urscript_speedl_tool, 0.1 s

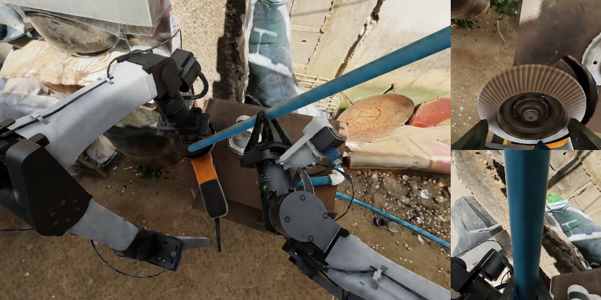R 33 333 202, -7 -13 99, 69 71 14, 20. L -168 506 269, -2 100 -3, 100 1 -7, 86. Camera 615, -12 91 39, 99 13 0

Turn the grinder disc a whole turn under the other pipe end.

speedl(in_tool([0.000, 0.000, 0.000, 0.00, 0.00, 0.00]), a=5) # right
rq_move(255) # right
speedl(in_tool([0.023, 0.010, -0.035, -0.03, 0.09, -0.38]), a=5) # left
rq_move(16) # left
